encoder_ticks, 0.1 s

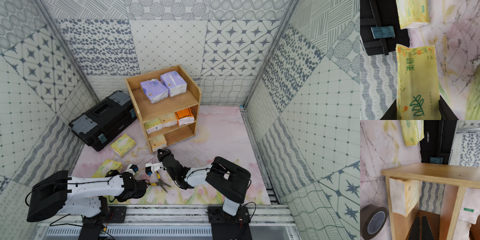R joints 60 100 38 44 26 -83, 286 47 116, 80 52 -29, 24 16 96, 0. L joints -66 77 32 -77 -55 -36, 161 285 97, 62 61 -50, -38 -32 -87, 43. Camera -107 -65 881, 63 0 -78, 0 -100 0
2732,3187,2475,2553,2349,1107,0,1299,2924,2407,1168,1417,1643,43

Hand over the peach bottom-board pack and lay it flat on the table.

2741,3224,2494,2540,2437,1153,0,1394,2997,2366,1162,1378,1507,0
